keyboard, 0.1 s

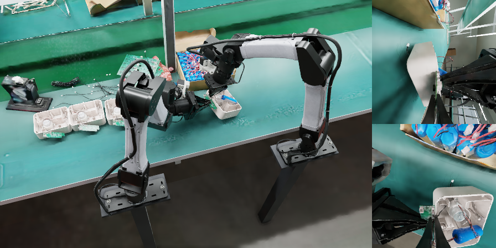R 97 917 779, -26 97 1, 84 22 50, 2. L 81 935 751, 90 24 38, 27 -96 -2, 2. Camera 1004, 0 82 57, 100 0 0

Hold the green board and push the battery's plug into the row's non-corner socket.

R> x2 L> r1 s1 x2
